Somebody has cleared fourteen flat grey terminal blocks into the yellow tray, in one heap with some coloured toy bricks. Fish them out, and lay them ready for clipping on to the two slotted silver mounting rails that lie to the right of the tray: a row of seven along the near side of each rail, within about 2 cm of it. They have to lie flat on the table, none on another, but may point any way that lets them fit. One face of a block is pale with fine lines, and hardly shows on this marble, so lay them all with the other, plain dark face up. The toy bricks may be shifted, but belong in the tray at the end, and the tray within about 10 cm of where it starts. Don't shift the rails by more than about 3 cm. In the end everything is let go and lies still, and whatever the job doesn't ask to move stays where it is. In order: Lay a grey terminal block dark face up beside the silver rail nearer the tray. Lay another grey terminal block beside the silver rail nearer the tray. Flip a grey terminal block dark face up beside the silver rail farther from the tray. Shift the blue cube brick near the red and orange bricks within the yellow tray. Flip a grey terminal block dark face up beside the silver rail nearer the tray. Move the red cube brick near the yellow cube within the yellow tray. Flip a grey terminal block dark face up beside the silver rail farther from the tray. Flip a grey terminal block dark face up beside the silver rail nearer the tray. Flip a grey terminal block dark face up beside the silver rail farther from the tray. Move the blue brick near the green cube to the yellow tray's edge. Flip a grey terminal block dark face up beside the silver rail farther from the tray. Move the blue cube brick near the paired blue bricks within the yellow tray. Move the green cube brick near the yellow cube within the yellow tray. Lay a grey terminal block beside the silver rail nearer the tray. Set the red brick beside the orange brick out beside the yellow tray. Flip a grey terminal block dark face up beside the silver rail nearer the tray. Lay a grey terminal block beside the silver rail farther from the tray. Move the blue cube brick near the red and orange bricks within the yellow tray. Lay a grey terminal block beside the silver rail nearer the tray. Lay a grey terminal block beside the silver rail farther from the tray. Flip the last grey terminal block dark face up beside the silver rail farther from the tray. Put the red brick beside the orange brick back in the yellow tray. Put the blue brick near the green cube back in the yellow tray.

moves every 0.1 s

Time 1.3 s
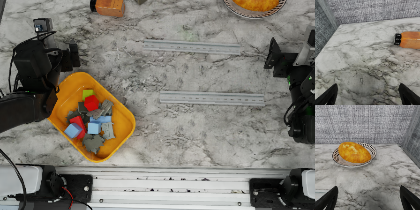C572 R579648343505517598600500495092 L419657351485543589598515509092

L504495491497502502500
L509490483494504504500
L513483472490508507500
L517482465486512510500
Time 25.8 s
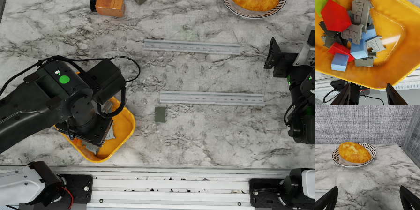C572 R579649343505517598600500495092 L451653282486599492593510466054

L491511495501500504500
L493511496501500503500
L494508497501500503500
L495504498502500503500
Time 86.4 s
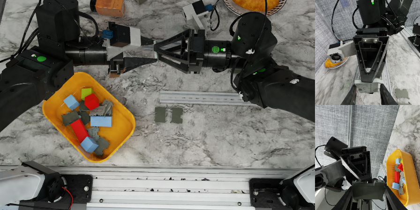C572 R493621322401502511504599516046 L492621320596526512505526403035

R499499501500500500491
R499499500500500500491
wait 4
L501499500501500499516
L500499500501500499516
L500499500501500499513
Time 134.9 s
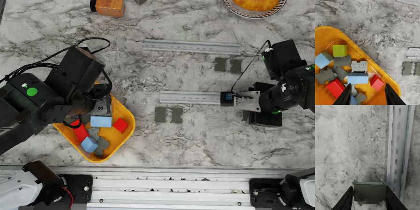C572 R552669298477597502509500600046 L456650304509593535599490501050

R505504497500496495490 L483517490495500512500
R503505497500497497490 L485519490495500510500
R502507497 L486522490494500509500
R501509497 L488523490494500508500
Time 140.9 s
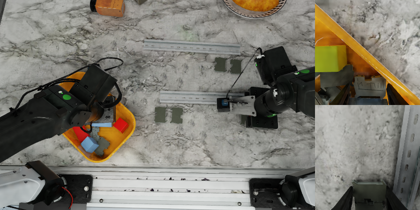C572 R552675298481598501506500600046 L452673305500595530600500500055

L501499502
hold
hold
hold
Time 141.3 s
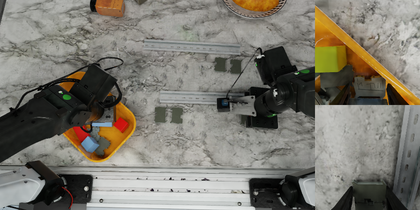C572 R552675298481598501506500600046 L452673305500595531600500500055

R500500500500500500514 L500500500500499500481
R500500500500500500507 L500500500500499500481
L500500500500500500489
L499500499499500500491
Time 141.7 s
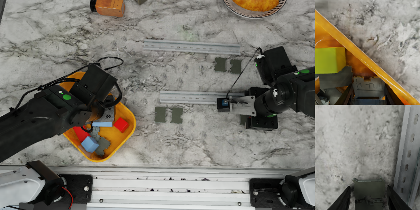C572 R552675298481598501506500600053 L453673305500595531600500500046

L499500499499499500491
L499500499499500500491
hold
R501493500 L499489497
R501486500 L499479495
R502472500 L500467495498499491490
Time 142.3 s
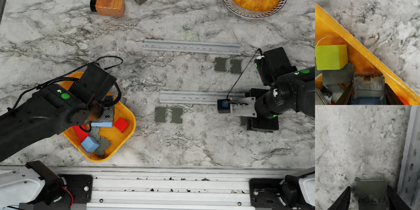C572 R552674296481598498506503600053 L453670305501595530600499500046

R502459504 L502458497498499482490
R496455509504500503500 L502456496496499476490
R492460508503501504500 L504458493494502475490
R485468506502504510500 L509460492493504473490
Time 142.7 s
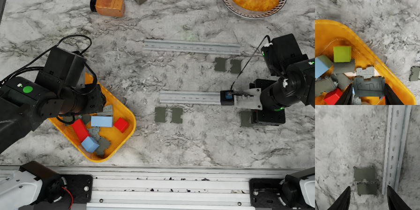C572 R552663298480598502506500600053 L451657306520593530597477506046

R479471507503507517500 L512459491494505472490
R473469510504510524500 L517458493494505471490
R469467514506511528500 L521457495495506470490
R466466517506511530500 L528458498496506470490
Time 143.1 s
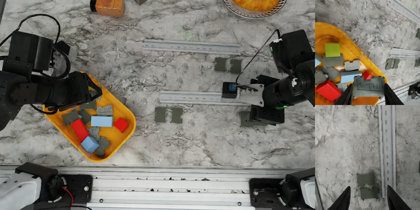C572 R547658299464593505515501599053 L453646307544586525588453509046

R464465519507510532500 L532461501496505469490
R464466519507510532500 L537467503495505469490
R465466518506509533500 L539469508495503468490
R465467516505508533500 L542470512496501468490
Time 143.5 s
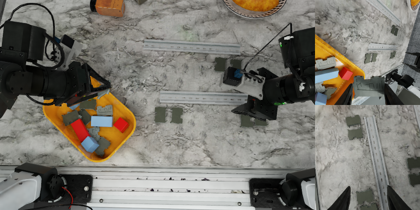C572 R539651303443581513525502597053 L462639308566573518572432513046

R465465517505507534500 L543468516498500467490
R465463518506505534500 L543468517499500467490
R466461519506505535500 L544472515498501467490
R467458520506504535500 L543472515497501467490
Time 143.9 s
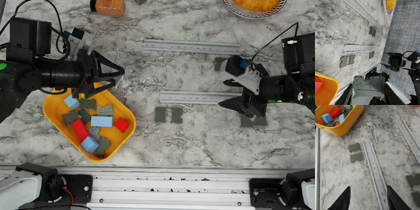C572 R531646306424562519531510594053 L473633313583553518550415518046

R467456519507503535500 L543470516498501467490
R467454519507501535500 L542467517499501467490
R468452518508500534500 L542464518500501467490
R467450516508499532500 L541461518500501466490
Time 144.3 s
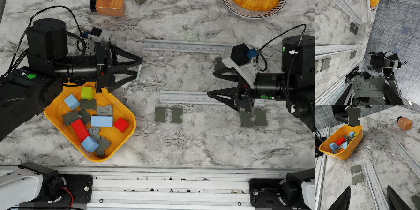C572 R523641310411539524534519592053 L484631317594530517525407527046

R467450516508498530500 L540458517502501466490
R468450515508497529500 L528460511504501474490
R470449514509497528500 L517463504506501481490
R472449512510497527500 L508468500508501488490
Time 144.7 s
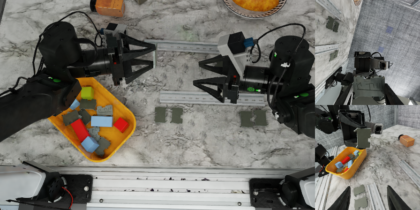C572 R515635315405518524529528592053 L492625322598510517505405530046

R475450509510497525500 L504477497507501492490
R480453507511498521500 L503486496505501495490
R484458505511499518500 L503491496504501497490
R487462504510499515500 L503494496503501498490
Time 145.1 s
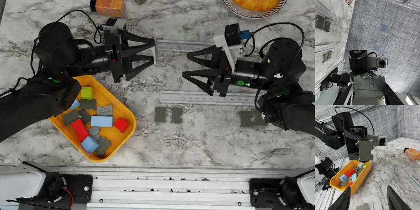C572 R508629317402502522522531593053 L492622322598505517501404527046

R488467504509500513500 L502495496503501499490
R489469504509500511500 L501496498
R490469504510500511500 L500498499
R490469505510500511500 L500498499
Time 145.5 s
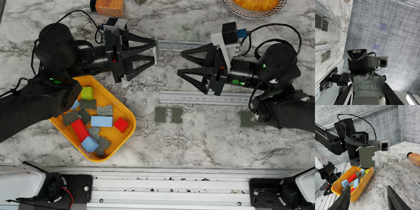C572 R506627318402496521519532593053 L493621321598504517500403526046

R490470506509501510500 L500498499
R492471505509501509500
R495473504509501508500
R497476503509501507500
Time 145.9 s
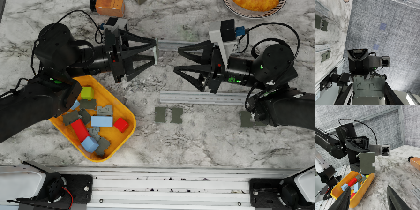C572 R504625318403492521518532593053 L493621321599504517500403525046

R497478503508501506500
R497478502508501505500
R497479502508501505500
R498482501507501504500
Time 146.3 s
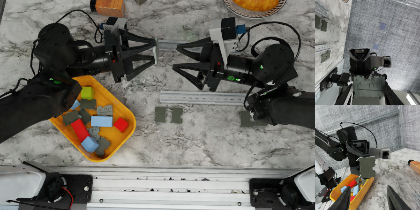C572 R503623319403489521517529594053 L493621321599504517500403524046

R500487501505501503500
R500492500503500502500
R500495500
R500498500
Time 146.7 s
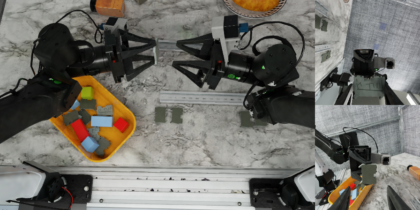C572 R503620319403486521517526595053 L493621321599504517500403525046

hold
hold
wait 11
R491502501499498500500
R485503503499496500500
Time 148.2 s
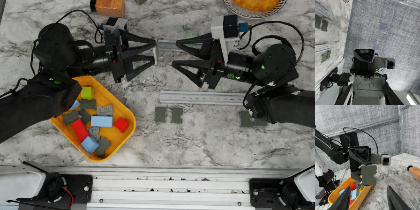C572 R502620320403486520516526595053 L493621321599504517500403525046

R481503503500495500500
R486500502500497501500
R489499500
R490498499501499501500
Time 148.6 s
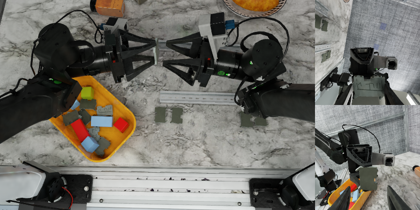C572 R498622320402487516512527595053 L493621321599504517500403525046

R489497501
R490497503
R493498504501501501500
R493499504
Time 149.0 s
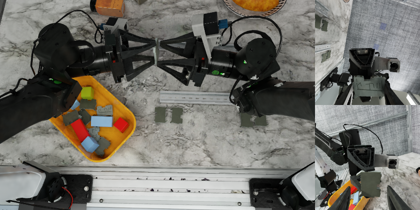C572 R495621320402486514510527596053 L493621321599504517500403525046

R492499503
R493498503
R495499503
R498500504
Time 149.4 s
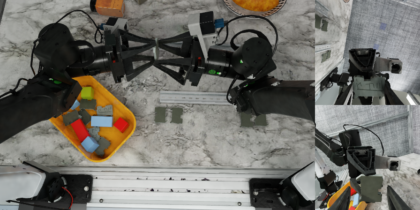C572 R493621320402486514510527596053 L493621321599504517500403525046

R499501503
R499501503
R499500502501502500469
R499500502501501500469
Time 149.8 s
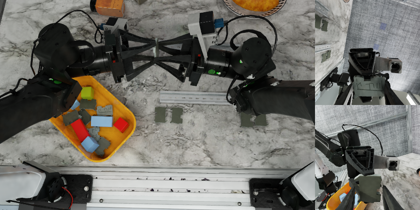C572 R493621321402486515511527596038 L493621321598504517500403525046

R499500501501501500483
R499500501501501500487
R499500501501501500487
R499500502501501500487
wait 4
L501500499499500499516
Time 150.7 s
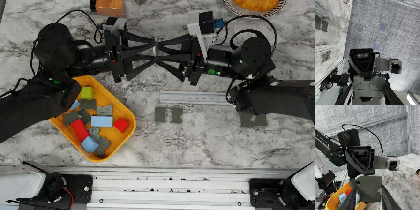C572 R493621321402485515511526596036 L493621321598504517500403525048

L501500499499500499516
L501500499499501499512
R502499498
R502499497
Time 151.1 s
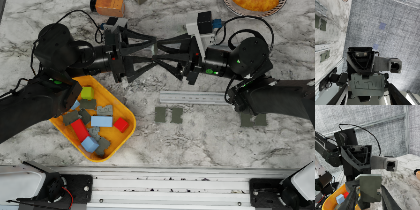C572 R492621322403486517513525596036 L493620321599504517499403525061

R502499497 L499502501
R511503498 L490506498500500501500
R519508500 L481510495
R522513502494502495490 L479512491507502506500
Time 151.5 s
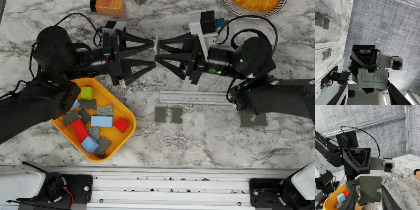C572 R494622322402486517513525596036 L490623320599505516500404526061

R522519504490507490490 L479508491515504510500
R518522503486510486490 L484506488521506514500
R517520505486512485490 L485510488522508517500
R518526509484515483490 L486513488522508518500
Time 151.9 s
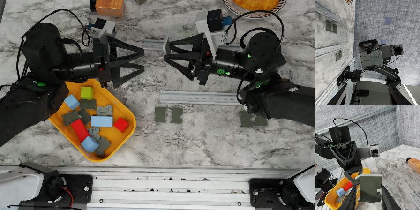C572 R499624323403498525523533591036 L485624317598513513512401507061

R519535512482516481490 L485515488521509519500
R519538512481517480490 L485518485520509520500
R520537512481517480490 L484518484520510520500
R520532512482516481490 L483517482520511520500
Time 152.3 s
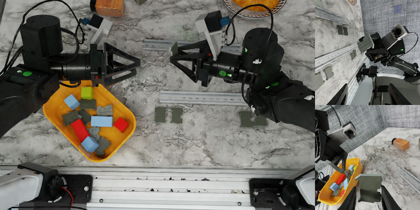C572 R503634326410521538543544579036 L482627314596527509528405484061

R519526512484516481490 L482517483520510521500
R518523511485516482490 L482517483520510521500
R519522510485515482490 L482516482520511521500
R519522509485515482490 L481515483519511521481
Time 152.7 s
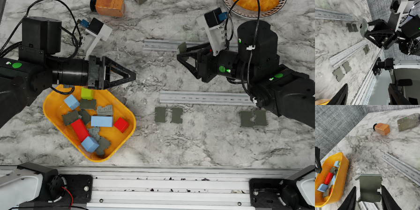C572 R509641331422542547563546563036 L478632310591542507541417463057

R518521507485515482490 L481514484519512521482
R517522506485515482490 L480513484519512522489
R517524505484515482490 L480513484519512522500
R518527506483515482490 L480512484519513522500
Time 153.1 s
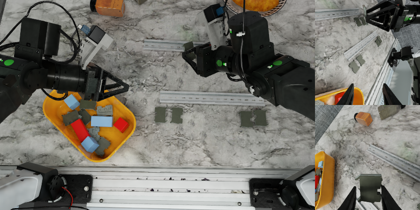C572 R513646334438561550578542547036 L473636307582557508550435443043

R519529505482515482490 L481512484518514522500
R519528504482516482490 L481511485517514522500
R519526503482516482490 L482511484517515522500
R519525503483516482490 L482510483517516521500
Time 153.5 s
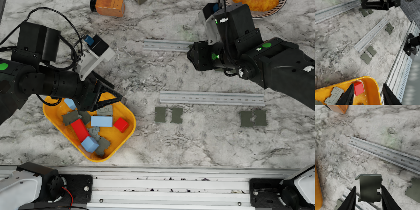C572 R517653337456577546590534529036 L468639304571570510553457427043

R520525503483516482490 L481510484516516521500
R521525501483516482490 L480511484515516522500
R521525500482516482490 L480513483514516522500
R520525500482516482490 L480514483514517522500
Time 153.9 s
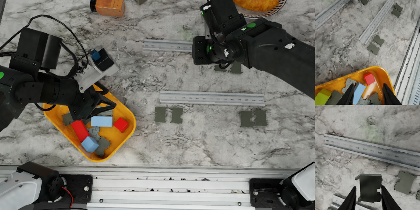C572 R521660340476590537597522511036 L464641301560579514546480414043

R520524499482516481490 L479515482513517522500
R521526498482516481490 L478517481512517523500
R521526496483516481490 L478518481511517523500
R518526493487511486490 L477517482511518523500
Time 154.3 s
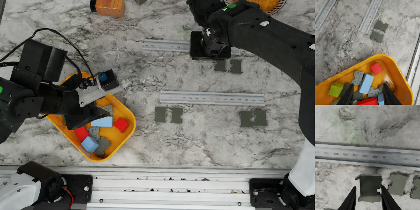C572 R525667344495597525600507494036 L460645297547586519533503406043

R515526490491507490490 L476517482511518523500
R511517489495504494490 L476517482511518523500
R508511492497503496490 L476516482511518523500
R507509492497502497490 L477515484510517522500
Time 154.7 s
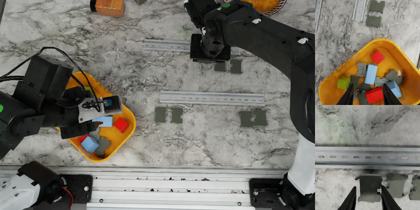C572 R526670343499598522600503491036 L456648294535590525513521403043

R506509492497502497490 L478514486508515520500
R506509492497501497490 L480513488506513518500
R506509492497501497490 L483513490503508513500
R505508493497501497490 L487513492500505509500
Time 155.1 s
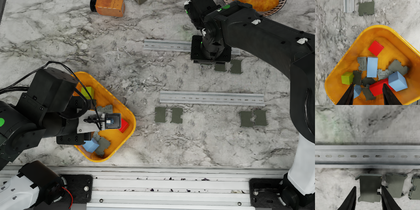C572 R527671342501598521599501490036 L453651292527592529499531405043

R503505495498501498490 L489514493498502507500
R502503496 L492513495498502505500
R501501497 L494511496499501504500
R501500498 L495508497499501503500
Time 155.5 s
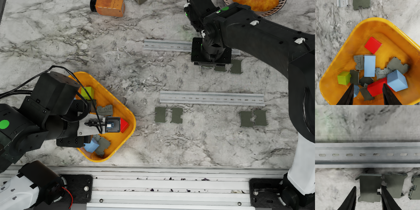C572 R528673341502598519599500489036 L451654291525593528497530405043

L495505497499501503500
L496503497499501503500
L495503496498501503500
L495503496498501503500
